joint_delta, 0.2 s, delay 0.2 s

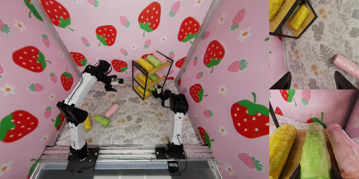R joints -7 140 69 57 -40 -9, 564 -267 39, 82 55 -18, 56 -83 0, 37. L joints -21 121 136 -81 19 78, 422 88 267, 24 -44 -86, -93 14 -33, 77. Camera -52 -56 799, 64 0 -77, -1 -100 0

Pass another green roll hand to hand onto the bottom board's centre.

R510507514484511502530 L500500500500500500501
